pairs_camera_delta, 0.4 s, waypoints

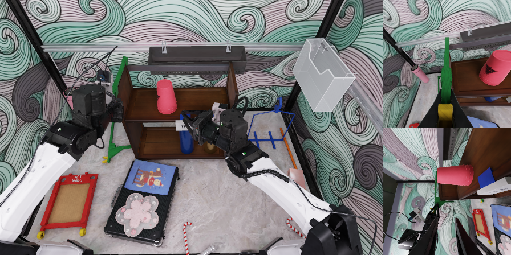R -17 -34 706, -73 -44 52, 9 69 71, 32. L -255 -89 706, -7 -49 87, 98 11 14, 13. Camera 880, -1 -65 -76

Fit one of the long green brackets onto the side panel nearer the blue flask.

R: grip=+1 | L: position x=-7 y=+0 z=-1 rotation rx=+0.7 ry=+2.5 rz=-1.7 grip=-13
